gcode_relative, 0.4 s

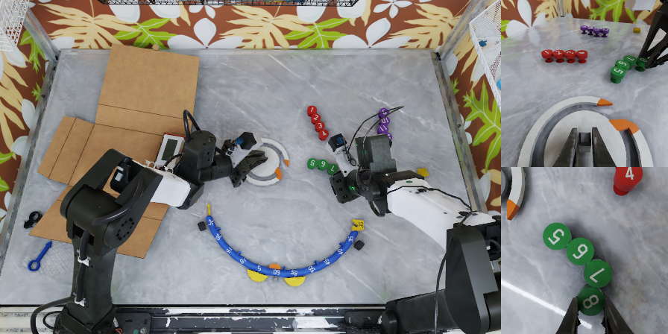R 334 -222 27, 42 22 -88, 44 -90 -1, 24. L 391 -35 38, 36 -87 -33, -92 -38 -1, 10. Camera -4 -2 854, 41 -1 -91, -1 -100 0

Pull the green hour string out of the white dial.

T1 G91 G1 X-0.3 Y-0.1 Z-0.3 A0.1 B-0.2 C0.2 S39.9
T2 G91 G1 X-1.6 Y-0.6 Z0.0 A0.0 B0.0 C0.0 S0.0
